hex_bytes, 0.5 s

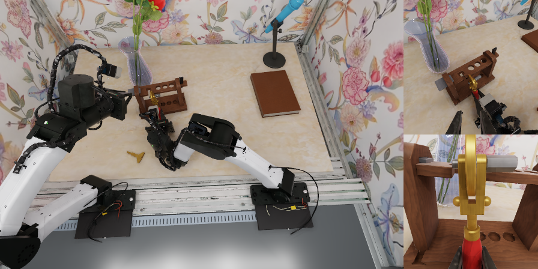R -183 776 520, -17 3 99, 98 -10 17, 18. L -239 558 438, 33 51 79, 93 -1 -38, 22. Camera 829, -1 88 47, 100 1 0

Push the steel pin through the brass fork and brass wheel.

7FD7F17EE8067F97F9FFF800800800800800800C4B
